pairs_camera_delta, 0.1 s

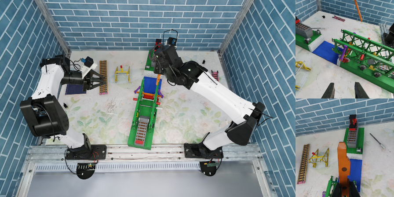R 67 -164 742, -14 -43 89, 97 11 21, 12. L -217 -87 771, 90 3 44, 27 76 -59, 30. Camera 890, 2 -49 -87

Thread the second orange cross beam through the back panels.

R: position x=-28 y=-11 z=-30 rotation rx=+8.4 ry=-10.7 rz=+13.4 grip=-12 | L: position x=+0 y=+0 z=+0 rotation rx=+0.0 ry=-0.1 rz=-0.1 grip=+1
